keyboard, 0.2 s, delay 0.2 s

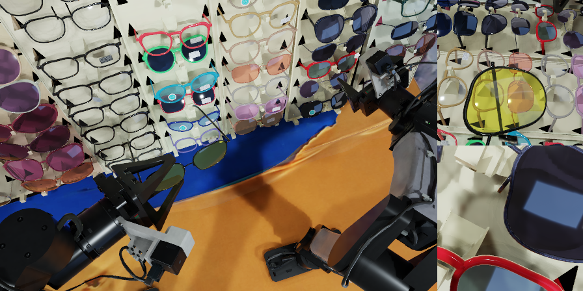R 301 574 390, -42 30 86, 77 -38 51, 77. L -68 428 117, 73 16 66, 13 92 -37, 45. Camera 801, 0 94 35, 100 0 0

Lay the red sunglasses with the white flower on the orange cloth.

R> w2 L> x7
